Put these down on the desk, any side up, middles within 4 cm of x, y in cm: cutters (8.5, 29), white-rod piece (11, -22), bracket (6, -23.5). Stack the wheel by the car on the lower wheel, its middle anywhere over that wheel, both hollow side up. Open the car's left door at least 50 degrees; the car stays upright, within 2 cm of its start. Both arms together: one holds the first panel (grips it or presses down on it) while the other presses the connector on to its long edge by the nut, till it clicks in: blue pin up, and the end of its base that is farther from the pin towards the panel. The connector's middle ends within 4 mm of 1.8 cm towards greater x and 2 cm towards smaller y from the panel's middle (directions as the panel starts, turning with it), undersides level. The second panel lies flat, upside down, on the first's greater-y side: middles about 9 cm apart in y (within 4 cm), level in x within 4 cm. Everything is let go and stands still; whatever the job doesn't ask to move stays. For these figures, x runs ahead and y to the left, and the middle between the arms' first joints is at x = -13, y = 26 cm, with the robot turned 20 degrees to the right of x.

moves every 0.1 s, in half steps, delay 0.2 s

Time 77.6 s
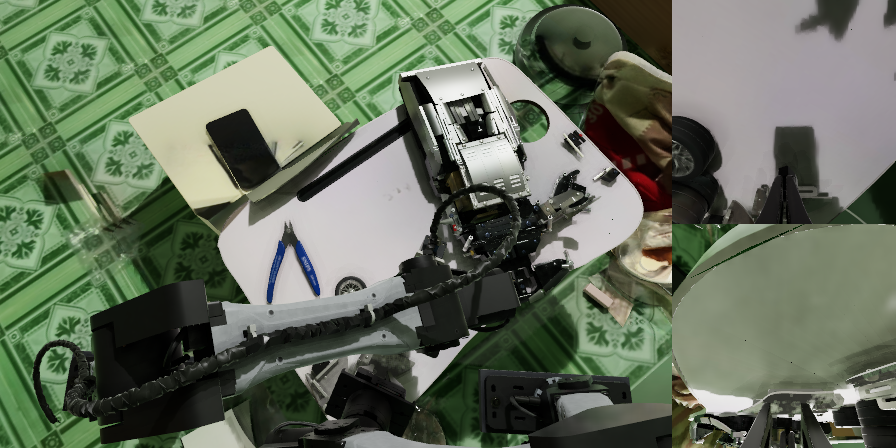C575 R512679243521588542409501541022 L520676259499600497592500461005

R492524501 L492512499
R494524500 L494508502
R492524501 L497502506
R492524501 L497500508
R492524501 L495500506
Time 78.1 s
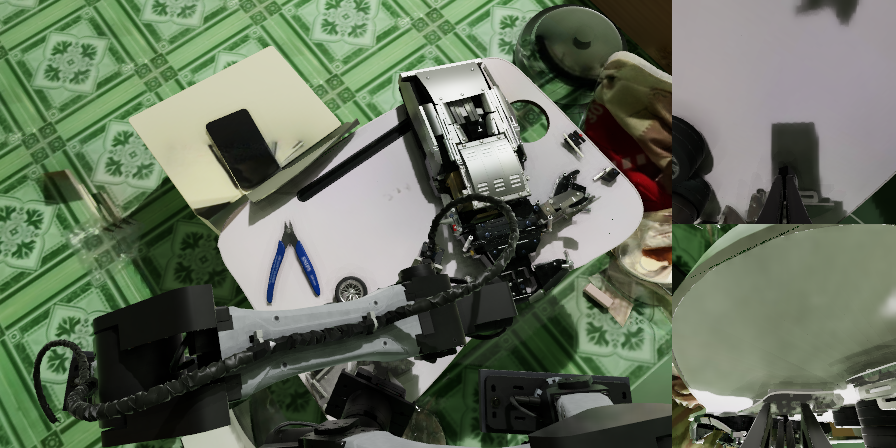C575 R512679243521588543409501541022 L520678258499600497592500461005

R492524501 L495500506
R492524501 L495500506
R492524501 L497500506
R492524501 L497498506
R492524501 L496498504
R492524501 L498498504
R492524501
R492524501
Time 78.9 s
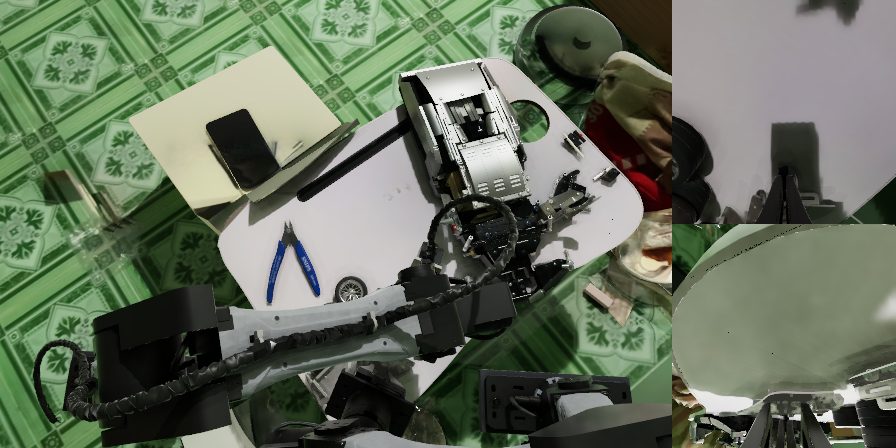C575 R512679243521588543409501541022 L519678258498600498592501461005

R492524501
R492524501
R492524501 L500500498500496498497
R492524501 L498502494500494498497
R492524501 L493502491500494498497
R492524501 L493502487
R492524501 L493502485
R492524501 L490502481
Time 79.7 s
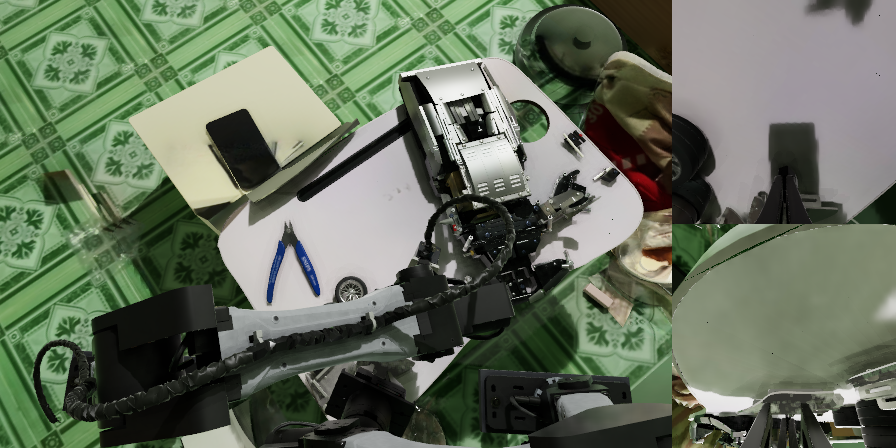C575 R512679243521588543409501541022 L519678258498600498593501463005

R492524501 L488502473496500502497
R492524501 L485502467494500502497
R492524501 L483502459490500505497
R492524501 L480502451488502505497
R492524501 L477502444484502505497
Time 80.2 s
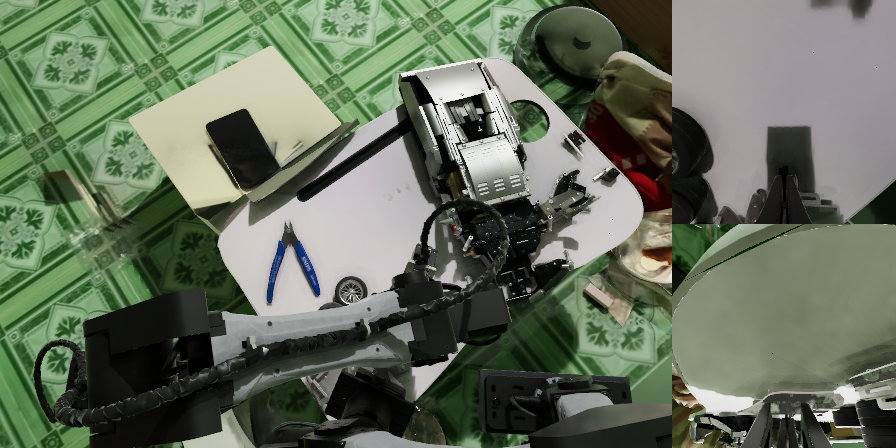C575 R512679243521588543409501541022 L519678257500600499594500465005

R492524501 L473502436481502508497
R492524501 L477502436480502506497
R492524501 L475502436479504508497
R492524501 L482502453484504505497
R492524501 L490502471486504505497
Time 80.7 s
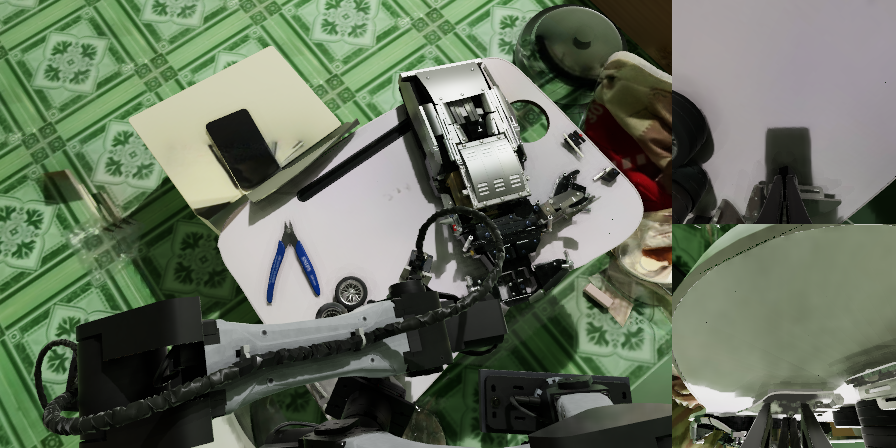C575 R512679243520588543409501541022 L517678255499600500594501466005

R492524501 L490502471486504505497
R492524501 L495502482490504503497
R492524501 L497502490492504503497
R492524501 L502502496494504502497
R492524501 L502500498494504502497
R492524501 L504502500494504500497
R492524501 L506502505
R492524501 L509502509496502500497
